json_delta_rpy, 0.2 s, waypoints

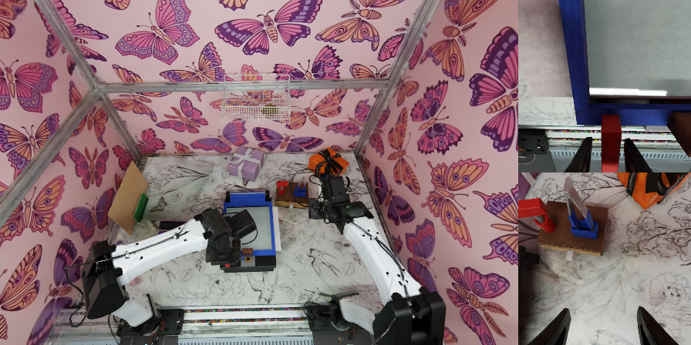R 316 -267 177, 57 0 -82, 0 -100 0, 60. L 153 58 130, 0 0 -100, 2 -100 0, 30. Camera -93 -46 888, 63 -1 -78, -2 -100 -1

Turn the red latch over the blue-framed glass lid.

{"right": {"position": {"x": 0.3, "y": -0.3, "z": 0.2}, "rotation": {"roll": -0.1, "pitch": 0.0, "yaw": -0.2}, "grip": 0.66}, "left": {"position": {"x": 1.0, "y": 13.3, "z": 30.1}, "rotation": {"roll": 0.0, "pitch": -0.2, "yaw": 0.3}}}
